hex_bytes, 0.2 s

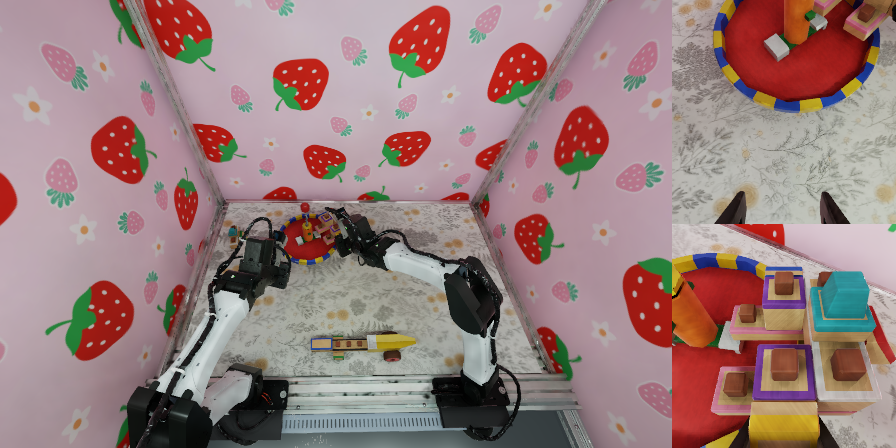R 29 756 560, -39 61 69, 86 -4 51, 30. L -153 711 409, 16 77 62, 97 0 -25, 43. Camera 904, 1 78 63, 100 -2 0

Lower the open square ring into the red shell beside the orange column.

7C27CF8337D980D82EFFF800800800800800800867
